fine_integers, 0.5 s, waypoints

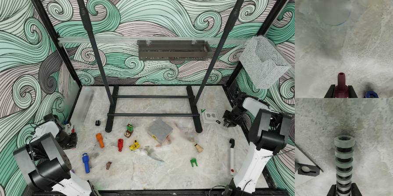R 386 -435 31, -2 1 -100, -59 -81 1, 17. L 250 474 51, 4 -1 -100, 27 -96 2, 15. Camera -52 74 844, 63 -1 -78, -1 -100 1
38648,-43473,3130,-29867,9689,417,1688,24975,47356,5105,30920,4290,596,1520

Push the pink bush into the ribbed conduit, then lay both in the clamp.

38312,-40549,6059,-30834,6532,-2516,0,23663,39614,7180,30161,1168,-663,0
